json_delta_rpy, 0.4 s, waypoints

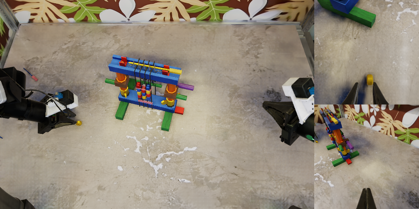R 277 -265 186, 69 60 -41, 66 -75 0, 0. L 314 267 33, 14 -65 -75, -98 -22 0, 22. Camera -6 -5 720, 48 1 -88, 1 -100 -1

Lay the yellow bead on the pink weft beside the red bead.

{"right": {"position": {"x": -0.1, "y": 0.1, "z": -0.1}}, "left": {"position": {"x": -3.3, "y": -6.2, "z": -11.4}, "rotation": {"roll": -0.1, "pitch": 1.4, "yaw": 0.2}, "grip": 0.24}}
